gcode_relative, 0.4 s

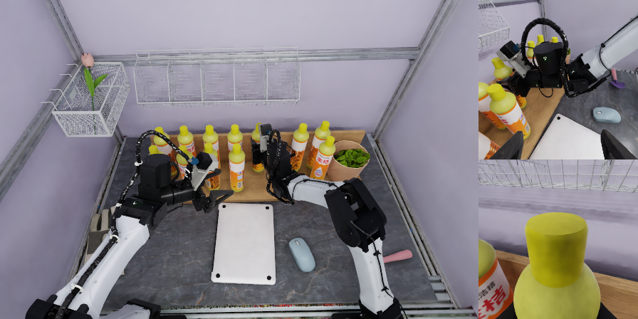R 566 -20 179, 95 28 -14, 28 -96 1, 46. L 302 95 291, 42 -86 -29, -90 -44 1, 76. Camera -118 55 898, 64 -1 -77, -1 -100 0

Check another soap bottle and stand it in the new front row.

T1 G91 G1 X-44.8 Y-13.2 Z14.2 A1.0 B0.3 C0.9 S0.0
T2 G91 G1 X0.0 Y0.0 Z0.0 A0.0 B0.0 C0.0 S75.5
